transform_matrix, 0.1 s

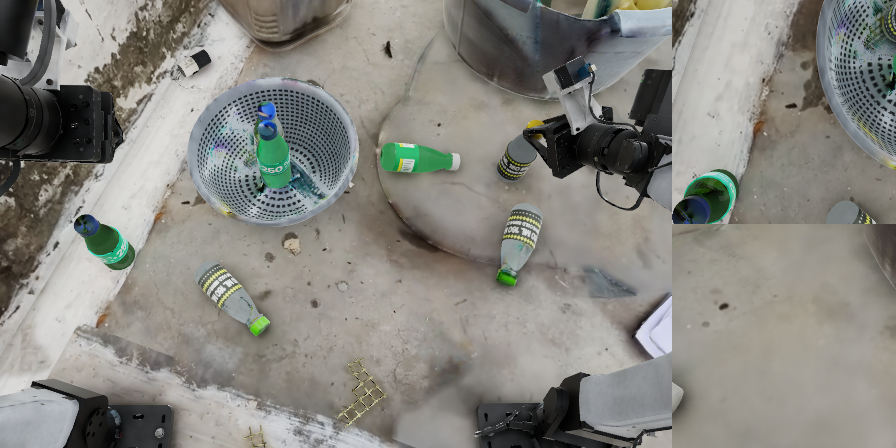R 415 -321 128, 67 38 -64, 50 -87 0, 28. L 280 249 312, 47 0 -89, -2 -100 -1, 59. Camera -19 -6 742, 41 -1 -91, -1 -100 1
right matrix: 0.554 0.498 0.666 0.415 0.323 -0.867 0.380 -0.321 0.767 0.004 -0.641 0.128; gripper: 0.028
left matrix: 0.885 -0.021 0.465 0.280 -0.023 -1.000 -0.001 0.249 0.465 -0.009 -0.885 0.312; gripper: 0.059

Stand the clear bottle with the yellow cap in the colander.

right matrix: 0.554 0.499 0.666 0.415 0.323 -0.867 0.380 -0.320 0.767 0.005 -0.642 0.150; gripper: 0.022
left gripper: 0.060
